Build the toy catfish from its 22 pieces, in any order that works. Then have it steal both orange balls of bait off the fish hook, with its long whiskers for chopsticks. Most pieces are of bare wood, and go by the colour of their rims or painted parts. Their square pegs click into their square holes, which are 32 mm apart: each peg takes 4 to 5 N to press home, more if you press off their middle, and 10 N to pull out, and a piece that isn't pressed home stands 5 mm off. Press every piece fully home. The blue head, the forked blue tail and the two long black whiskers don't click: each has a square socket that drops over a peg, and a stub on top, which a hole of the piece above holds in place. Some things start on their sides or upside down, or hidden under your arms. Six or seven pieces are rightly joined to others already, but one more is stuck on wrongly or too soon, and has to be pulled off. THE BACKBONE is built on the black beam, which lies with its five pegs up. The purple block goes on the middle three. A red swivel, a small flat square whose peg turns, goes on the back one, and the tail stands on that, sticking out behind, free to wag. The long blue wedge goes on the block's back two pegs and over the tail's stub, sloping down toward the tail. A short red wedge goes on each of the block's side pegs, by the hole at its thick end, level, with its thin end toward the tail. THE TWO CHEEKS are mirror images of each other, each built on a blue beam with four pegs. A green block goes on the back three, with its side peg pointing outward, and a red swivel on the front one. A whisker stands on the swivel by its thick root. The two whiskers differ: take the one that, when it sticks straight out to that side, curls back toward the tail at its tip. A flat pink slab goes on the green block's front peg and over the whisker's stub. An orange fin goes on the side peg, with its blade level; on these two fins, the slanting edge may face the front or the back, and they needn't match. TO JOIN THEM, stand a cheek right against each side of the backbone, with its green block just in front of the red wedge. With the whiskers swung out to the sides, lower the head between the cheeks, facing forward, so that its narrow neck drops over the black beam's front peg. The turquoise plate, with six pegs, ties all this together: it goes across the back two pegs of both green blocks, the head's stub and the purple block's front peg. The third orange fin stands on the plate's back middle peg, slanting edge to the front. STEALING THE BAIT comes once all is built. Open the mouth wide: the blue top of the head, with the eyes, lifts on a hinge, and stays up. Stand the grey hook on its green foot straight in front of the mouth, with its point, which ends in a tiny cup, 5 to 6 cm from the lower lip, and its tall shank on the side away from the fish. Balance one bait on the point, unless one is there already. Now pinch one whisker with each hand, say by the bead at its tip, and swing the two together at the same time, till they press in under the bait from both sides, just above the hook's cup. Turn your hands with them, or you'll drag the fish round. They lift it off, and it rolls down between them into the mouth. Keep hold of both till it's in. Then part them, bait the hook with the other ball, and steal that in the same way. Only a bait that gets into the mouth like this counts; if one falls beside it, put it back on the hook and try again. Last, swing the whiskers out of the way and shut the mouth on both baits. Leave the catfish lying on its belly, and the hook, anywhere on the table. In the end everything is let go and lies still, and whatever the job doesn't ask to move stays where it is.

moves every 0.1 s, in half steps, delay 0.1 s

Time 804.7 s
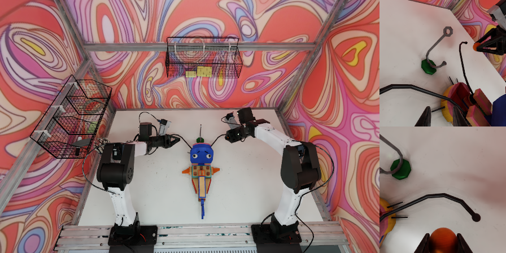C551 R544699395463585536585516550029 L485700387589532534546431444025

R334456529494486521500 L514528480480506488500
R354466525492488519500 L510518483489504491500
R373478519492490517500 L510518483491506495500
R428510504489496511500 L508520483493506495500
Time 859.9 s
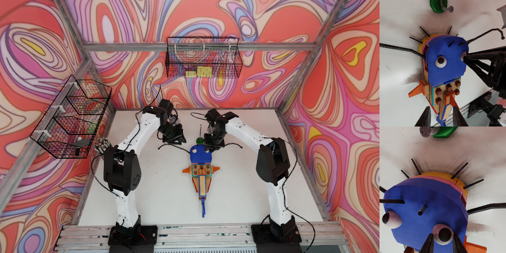C551 R522702374471596496596529502022 L492681370554584502584446505025

R495510509
R495510509
R495510509
R495510509
R495510509
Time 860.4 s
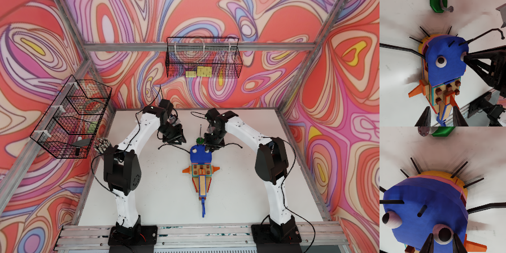C551 R522702374471596495596529501022 L492681370554584502584446505025

R495510509
R495510509
R495508509
R495508509
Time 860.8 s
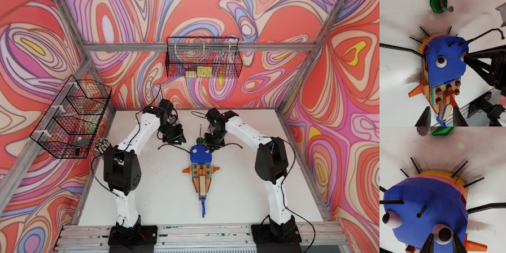C551 R522702374470595494595530501022 L492681370554584502584446505025

R495508509
R495508509
R495508509
R495508509
R495508509
R495508509
R495508507
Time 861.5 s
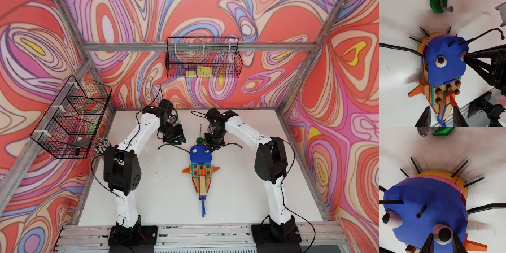C551 R522702374470595493595530501022 L492681370554584502584446505025

R497508506
R497508506
R497508506502502500518
R497508506502502500518
R500506502500500498511
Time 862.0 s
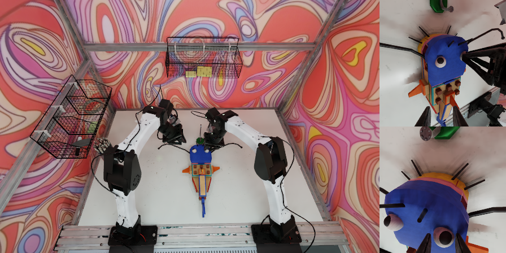C551 R521703377469595496595531501038 L492681370554584502584446505025

R503502492
R501502488
R500502484
R507470487500500498500 L476486487507498507500
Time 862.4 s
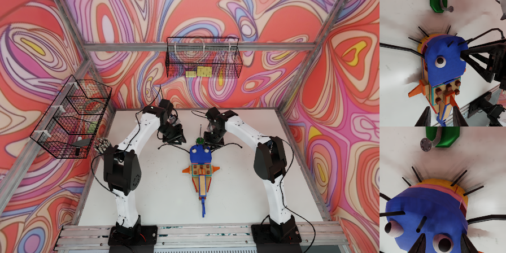C551 R521703377469595496595531501039 L492681370554584502584446505025

R513438490502500500500 L453470473516496512500
R548420476506500497500 L422464455521492524500
R588412458509502493500 L397456450528490531500
R635418430513506486500 L398462458526490531500
R658416421520506484500 L409480464519490528500
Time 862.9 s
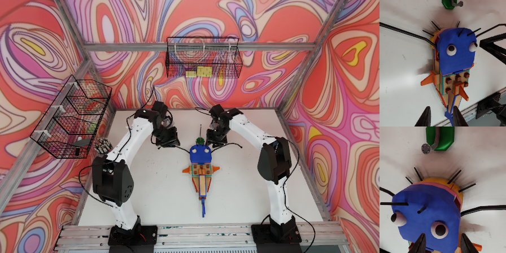C551 R533695374470595502595530498039 L480674361544589513589455502025

R639428431522504485500 L440506483507494521500
R613444447520502486500 L462520498500496516500
R566478464509498487500 L476518505499498512500
R535504470499496488500 L482514504499498508500
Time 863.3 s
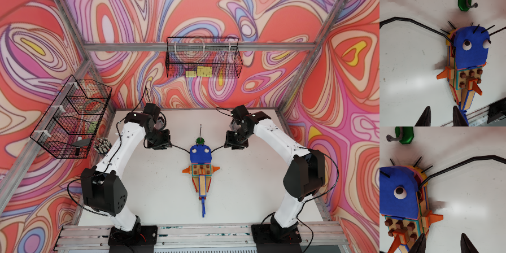C551 R548687369474596512596527497039 L475675360540591515591460502025

R517506474495494491500 L484512504499496508500
R513504472495496493500 L484510502501496506500
R513502472495496493500 L484510502499496506500
R513502472493496493500 L486510502499496506500
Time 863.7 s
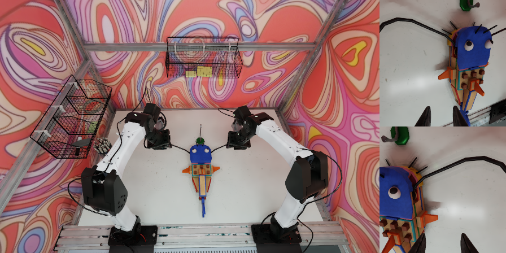C551 R549688370474596513596526498039 L475675360539591515592460502025

R513500470493496493500 L486510504501496506500
R513500470493496493500 L486510504501496506500
R513500470493496493500 L486510504501496506500
R513500470493496493500 L486508504501496506500
R513500470493496493500 L486508504501496506500
R511500471493498495500 L488506503
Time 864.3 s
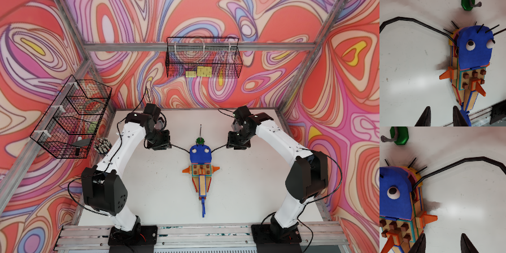C551 R549688369475596512597525498039 L475676360538591515592461503025

R509498475496498496500 L490506503
R506492483 L490506503
R503486490 L490504503
R501484492 L490504503
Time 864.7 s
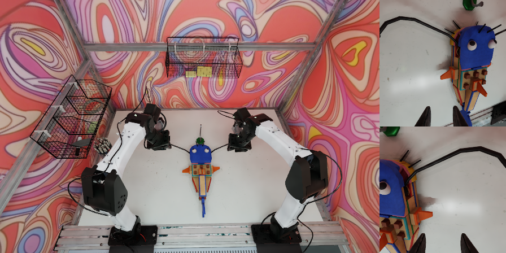C551 R550690367477597509597523498039 L475676360538592514592462503025

R501484492 L490504503
R501484492 L490502503
R501484492 L491502505
R501486494 L491502505
R502490496 L491502505
R502498498 L491502505
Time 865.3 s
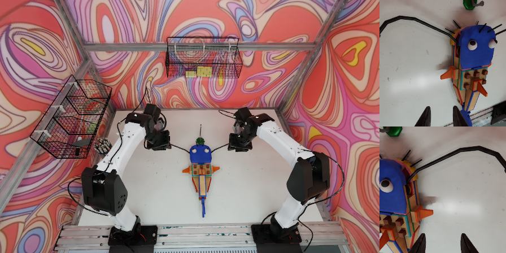C551 R550688367477597510597524498039 L474676360538592514592462503025

L491502505
L493502505
L496500502
hold
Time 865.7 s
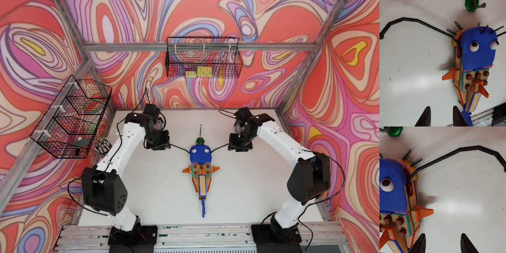C551 R551688366477597510597524498039 L474676360537592515593462503025

hold
hold
hold
hold
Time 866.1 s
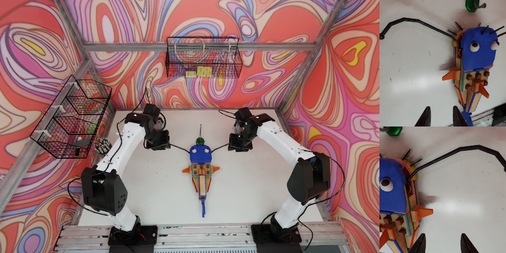C551 R551688366477597510597524498039 L474676360536592515593463503025

hold
hold
hold
hold
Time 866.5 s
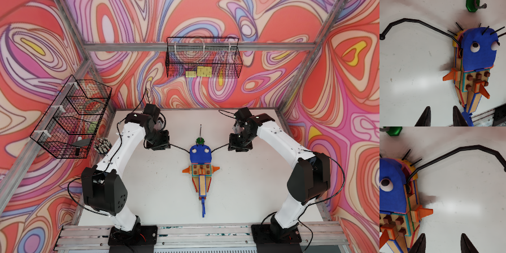C551 R551688366477597510597524498039 L473677360536592515593463503025

hold
hold
hold
hold
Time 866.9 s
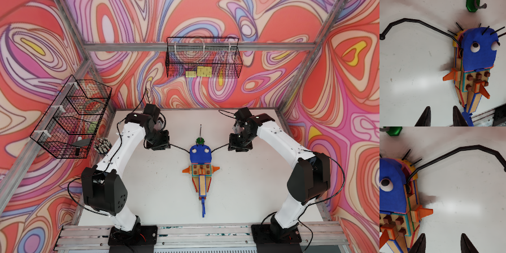C551 R551688366477597510597524498039 L473677360536592515593463504025

done
